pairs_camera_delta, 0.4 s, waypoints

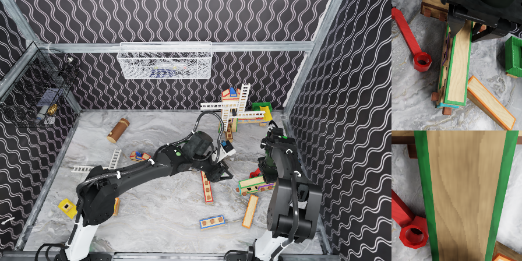R 287 191 886, 10 61 79, 17 77 -61, 32. L 119 156 829, 82 36 44, 22 51 -83, 45. Camera 914, -1 -62 -79

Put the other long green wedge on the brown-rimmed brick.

R: position x=+1 y=+2 z=+2 rotation rx=-0.1 ry=-0.3 rz=-0.7 grip=-31 | L: position x=+0 y=+0 z=+0 rotation rx=-0.2 ry=-0.1 rz=+0.1 grip=+1
